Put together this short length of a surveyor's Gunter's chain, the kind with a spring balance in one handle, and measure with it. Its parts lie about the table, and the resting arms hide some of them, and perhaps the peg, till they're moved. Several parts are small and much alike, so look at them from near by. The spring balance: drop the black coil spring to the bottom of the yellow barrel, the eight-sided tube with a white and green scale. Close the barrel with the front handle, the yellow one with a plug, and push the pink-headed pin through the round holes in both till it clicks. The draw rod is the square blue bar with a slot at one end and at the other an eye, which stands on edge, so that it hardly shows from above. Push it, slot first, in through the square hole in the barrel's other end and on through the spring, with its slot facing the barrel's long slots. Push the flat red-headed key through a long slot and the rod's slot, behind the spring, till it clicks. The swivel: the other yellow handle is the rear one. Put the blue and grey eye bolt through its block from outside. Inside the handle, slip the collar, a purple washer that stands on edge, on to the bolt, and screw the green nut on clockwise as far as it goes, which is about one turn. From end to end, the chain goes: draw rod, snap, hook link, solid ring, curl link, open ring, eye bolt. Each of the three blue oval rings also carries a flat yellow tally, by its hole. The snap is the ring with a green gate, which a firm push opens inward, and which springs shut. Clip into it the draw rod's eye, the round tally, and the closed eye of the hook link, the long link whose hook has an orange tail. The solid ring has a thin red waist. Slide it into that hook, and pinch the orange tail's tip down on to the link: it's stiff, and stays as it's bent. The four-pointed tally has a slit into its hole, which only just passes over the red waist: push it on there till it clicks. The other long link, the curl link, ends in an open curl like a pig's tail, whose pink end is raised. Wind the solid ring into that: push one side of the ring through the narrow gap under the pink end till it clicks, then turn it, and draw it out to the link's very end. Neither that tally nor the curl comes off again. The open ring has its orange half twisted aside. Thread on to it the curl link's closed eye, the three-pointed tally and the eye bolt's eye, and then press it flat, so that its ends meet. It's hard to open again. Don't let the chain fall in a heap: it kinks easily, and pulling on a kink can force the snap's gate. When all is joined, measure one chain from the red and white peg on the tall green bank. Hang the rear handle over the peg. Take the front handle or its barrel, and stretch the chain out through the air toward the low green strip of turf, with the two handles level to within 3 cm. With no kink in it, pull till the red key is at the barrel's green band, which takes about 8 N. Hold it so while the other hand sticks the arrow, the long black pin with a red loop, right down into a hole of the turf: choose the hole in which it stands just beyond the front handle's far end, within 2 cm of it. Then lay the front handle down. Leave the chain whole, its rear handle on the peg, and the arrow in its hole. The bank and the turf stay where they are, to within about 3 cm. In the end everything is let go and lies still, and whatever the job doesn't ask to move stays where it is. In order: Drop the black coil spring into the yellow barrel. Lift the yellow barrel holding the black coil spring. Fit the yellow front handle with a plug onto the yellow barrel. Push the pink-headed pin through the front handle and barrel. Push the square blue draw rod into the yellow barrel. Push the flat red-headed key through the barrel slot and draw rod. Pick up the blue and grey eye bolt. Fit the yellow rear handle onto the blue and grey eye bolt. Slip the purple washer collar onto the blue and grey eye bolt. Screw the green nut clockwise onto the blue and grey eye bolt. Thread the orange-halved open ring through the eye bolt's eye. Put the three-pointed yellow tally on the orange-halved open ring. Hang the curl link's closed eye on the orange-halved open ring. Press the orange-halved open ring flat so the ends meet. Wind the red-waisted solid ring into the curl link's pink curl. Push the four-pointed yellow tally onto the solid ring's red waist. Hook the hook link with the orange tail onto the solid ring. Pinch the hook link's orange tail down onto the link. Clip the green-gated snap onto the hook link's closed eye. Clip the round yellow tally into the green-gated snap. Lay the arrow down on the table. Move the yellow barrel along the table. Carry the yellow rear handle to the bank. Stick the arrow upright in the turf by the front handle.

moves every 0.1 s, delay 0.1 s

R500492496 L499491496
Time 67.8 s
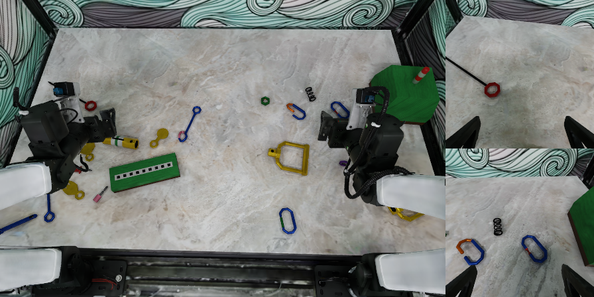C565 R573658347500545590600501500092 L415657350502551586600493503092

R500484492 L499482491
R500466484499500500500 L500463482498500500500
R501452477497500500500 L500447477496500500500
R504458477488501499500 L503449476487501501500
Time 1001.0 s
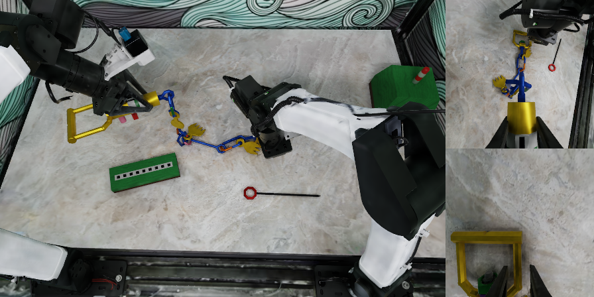C565 R532670331524595520524514404022 L461620332568573507534478409028

R500509504
R500509503
R500509503
R500507503
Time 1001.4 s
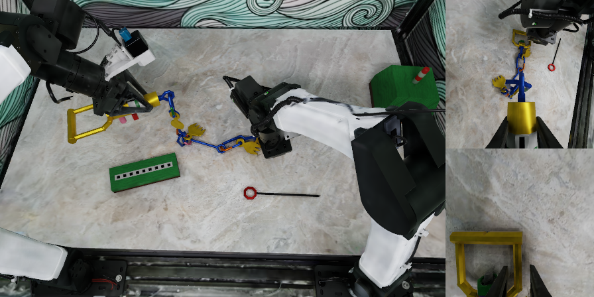C565 R532671332524595519525513404022 L461620332568573507534477409028

R500506503
R500506503
R500505503
R500505502
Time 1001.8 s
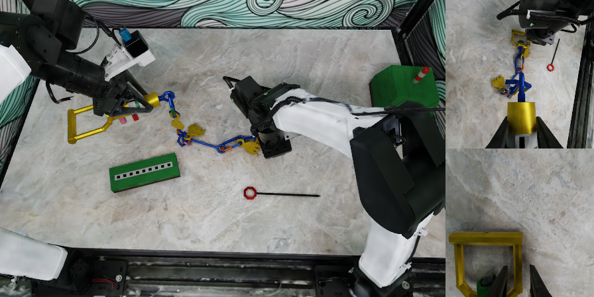C565 R532671332524595520525513404022 L462620332568573506533476409028

R500506502
R500506502
R500505502
R500505502
R500506502
R500506502
R500507502
R500508502500500501500
R500507502
R501507502
R500505503
R500505503
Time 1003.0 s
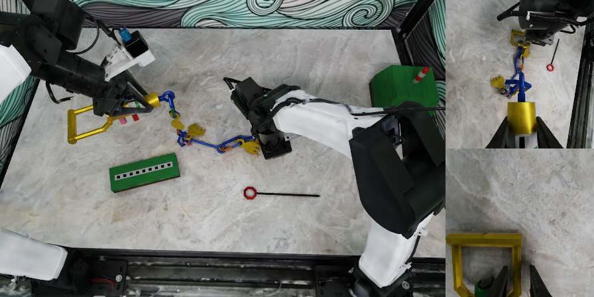C565 R532672332524595520525514404022 L462620332568573506533476409028

R500505502
R500505502
R500504502
R500505502
R500504501
R500505501
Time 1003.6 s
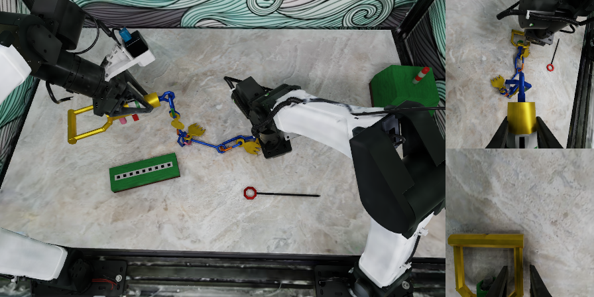C565 R532672332524595520524514404022 L462620332568573506533476409028

R500504500
R500504500
R500504500
R500504501
R499504501
R499505501
R499505500
R499504501
R499503500
R499503500
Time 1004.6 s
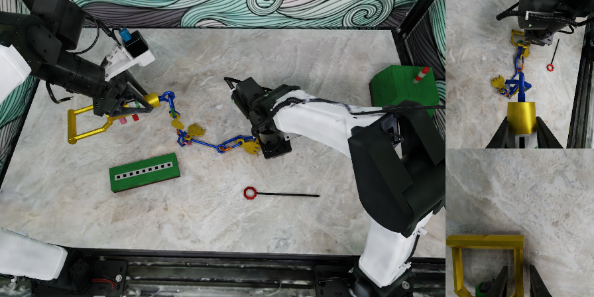C565 R532673332524595520524514404022 L462620332568573506533476409028

R499503500
R499503500
R499503500
R499503500
R500502500
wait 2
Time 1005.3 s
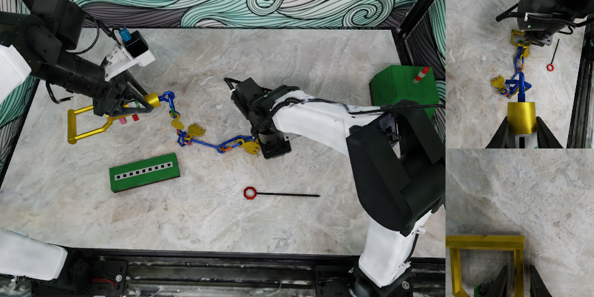C565 R532673332523595520525514404022 L462620332568573506533476409028

hold
hold
R500500500500500500478
R500500500500500500478
R500500500500500500493
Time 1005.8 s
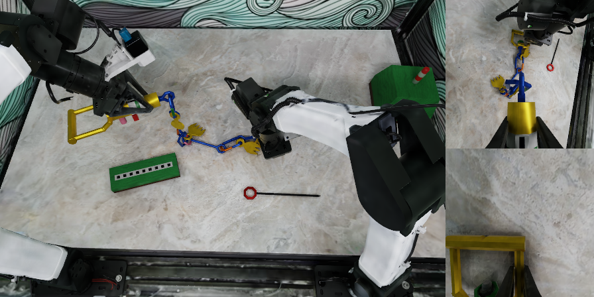C565 R532673332523595520525514404009 L462620332568573506533476409028

R500500500500500500492
R500500500500500500492
R500487500
R501475500
R503460500
R505447502
R503448505504500502492
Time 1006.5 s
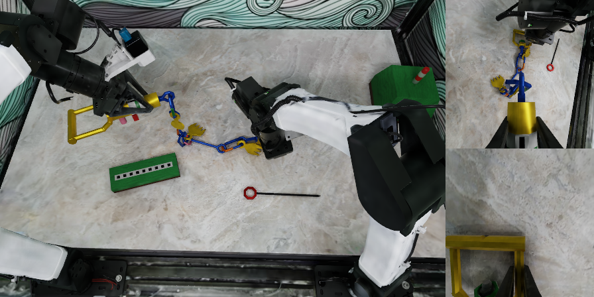C565 R533669332525596516525510404009 L462620332568573506533476409028

R507443506505501502492
R511441505504501501492
R513443505504502500492
R517441507505502500492
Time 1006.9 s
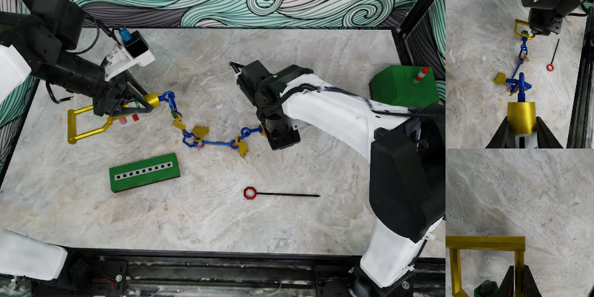C565 R536659333525596516524510403009 L462620332568573506533476409028

R522441506505502499492
R523443506505502498492
R528444508505502498492 L505501499498500499490
R532445509506501497492 L511502499496501499490
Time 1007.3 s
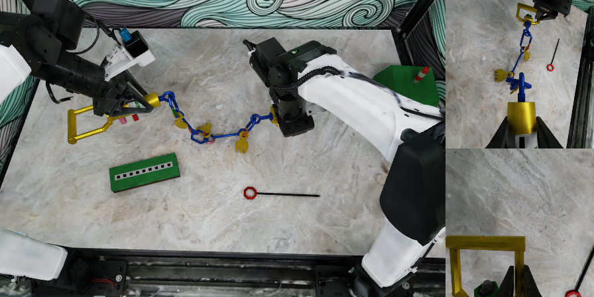C565 R541648335526595515521509403009 L462620332568573506533476409028

R533448508506501497492 L514502499495501498490
R536450510506501497492 L520503499493501497490
R538452511507501497492 L526500499492501496490
R537455511507501497492 L527497500493501495490
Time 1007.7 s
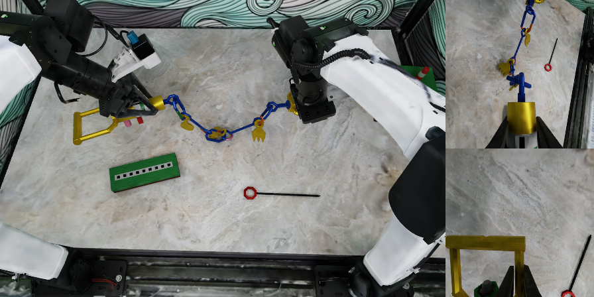C565 R551641338528595513519508402009 L465624331568573499532469411028

R540458512507501496492 L529497501492501494490
R541458514508501496492 L530497501490500494490
R539461514508500496492 L530497501490500494490
R541464516508500495492 L532498500490501494490
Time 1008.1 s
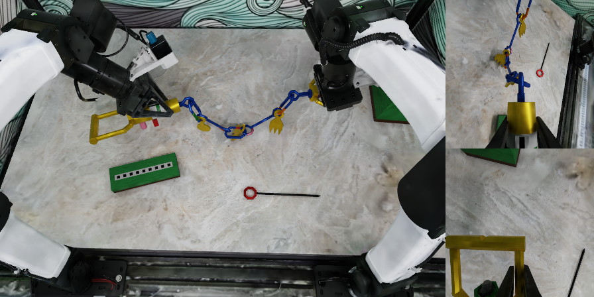C565 R564635341529595512516508402009 L473625331571570491530459414028

R542467516508500495492 L532498499489501494490
R539470517508500495492 L530497499490500495490
R541474518507501495492 L530498499489500495490
R542477520507501494492 L530498498489500494490
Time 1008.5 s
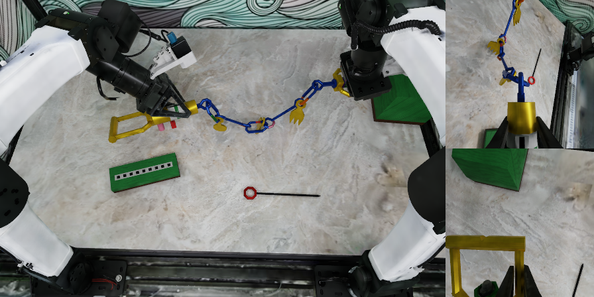C565 R577631345532594513514509401009 L483628331574565483527448419028

R540480520507501494492 L528497499490500494490
R542483521506501494492 L527498498490501495490
R543483524507501494492 L527497498490501495490
R535482523508501494492 L522495498491501495490
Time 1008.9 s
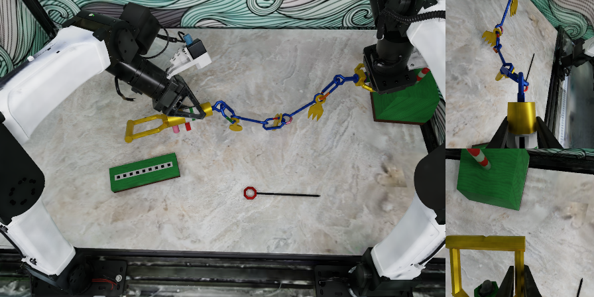C565 R588631347533594511512507401009 L489629331575562477525441423028

R536482522508501494492 L521495497491500496490
R536483522509501494492 L520495496491500496490
R528482520509501495492 L516494496493500496490
R529482520509501494492 L515495496494501496490
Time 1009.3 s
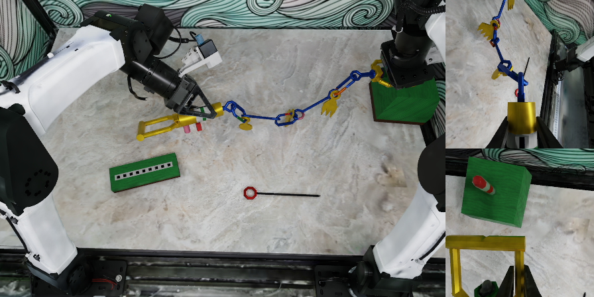C565 R598632350535593510511506401009 L494630331577558473523435428028

R527482520509501494492 L514495496494501497490
R524481520509501494492 L512495497495501497490
R525482519509502494492 L512495496495501498490
R523481518509502494492 L510494495496501498490
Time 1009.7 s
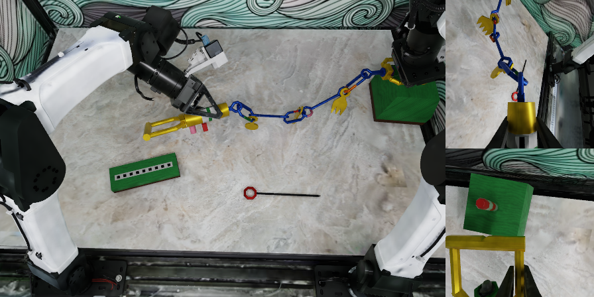C565 R604633352536593509511506401009 L496631331578556471522432430028

R521481517510501494492 L509494496496501498490
R519480516510502494492 L508494495496501498490
R518480515510502494492 L508494496496501498490
R518481516509502494492 L507495495496501498490
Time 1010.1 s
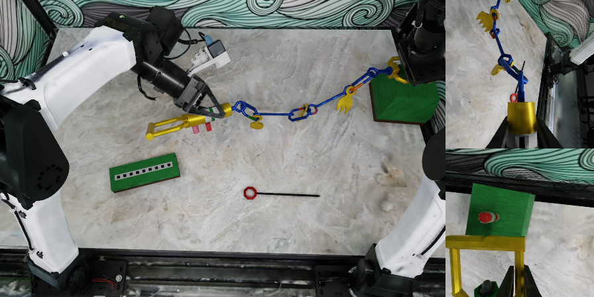C565 R607633353536593510511506401009 L498631332578555470522431431028

R518481516509502494492 L508494495497501498490
R519480516510502494492 L507495494496501499490
R518480515510502494492 L507495495497501499490
R515479514510502494492 L506495495497501499490
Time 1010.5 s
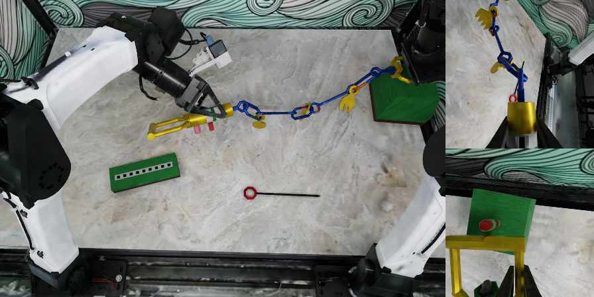C565 R610634354536593509511506401009 L498631332578554469521431431028

R512479514510502494492 L505494495497500499490
R510479514510502495492 L505494495497500499490
R510479514510502495492 L505494495497501499490
R510479514510502495492 L505494494
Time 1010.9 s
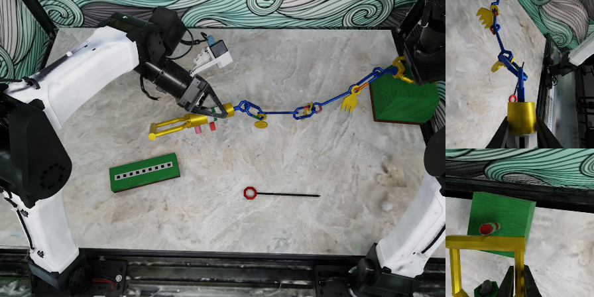C565 R610634354537593509511506401009 L499631332578554470522430432028

R510479514510502495492 L505494494
R510479514510502495492 L504494494
R510479514510503495492 L504495495
R509481512509503495492 L504494495
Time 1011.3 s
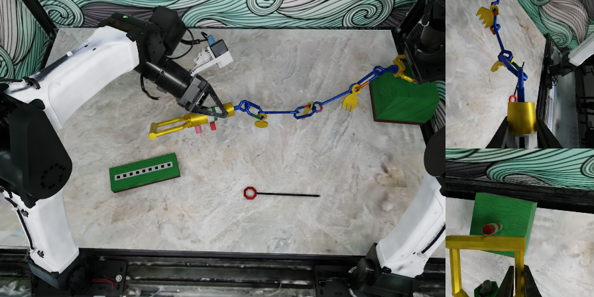C565 R611632355537592512511509401009 L499631332578554470522430431028

R507487507506502496492 L504494495
R505492503504502497492 L504495494
R505493503503502497492 L504495494
R505493503503502497492 L504495494
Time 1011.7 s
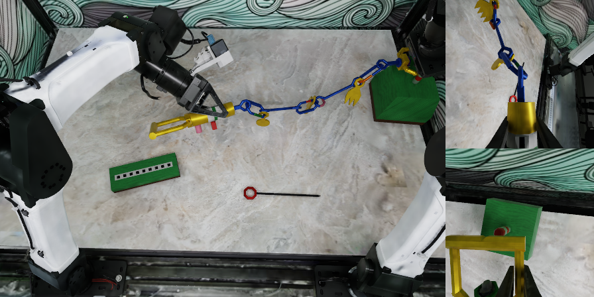C565 R612631357539591515511511401009 L499631332578554470521431431028

R505493503503502497492 L504495494
R504493503503502497492 L504495494
R504493503503502497492 L504495494
R504493503503502498492 L504495495
R503494503503502498492 L502496496
R503494503503502498492 L501498498
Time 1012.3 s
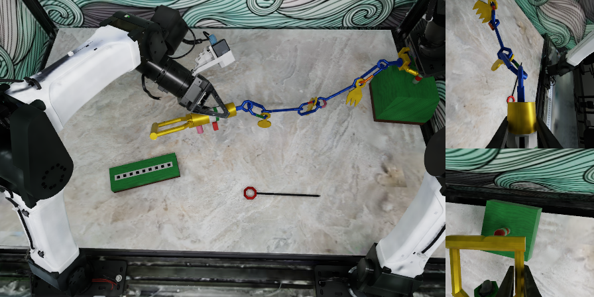C565 R612630357540591515511511401009 L500629331579553468520430432028

R503495502503502498492
R503495502503501498492
R502495503503501499492
R502495502503501499492
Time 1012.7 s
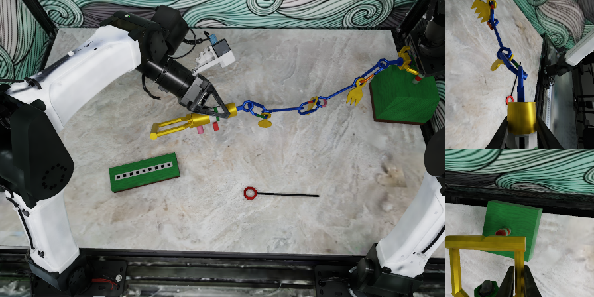C565 R612630357540590515511512401009 L500629331578553468520429432028

R502496501
R502495501
R502496501
R502496501
R502496501
R502496501
R502496501
R502496501
R502496501
R507497501 L501501500
R511499500501501500492 L502502500499500499490
R516501500 L504504500498500499490
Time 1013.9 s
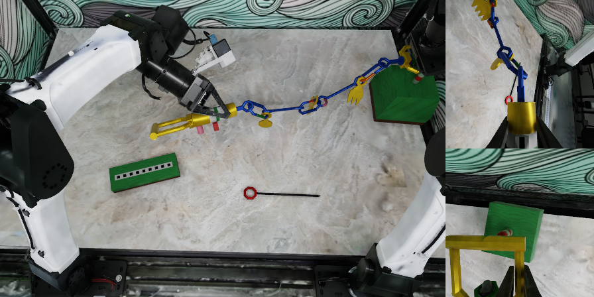C565 R614630357540590515509513401009 L500629331579552467520428433028

R517503500 L505505500497501499490
R512509503 L504509501496500498490
R506517505 L501513502496500498490
R501524505 L499515501495500498490
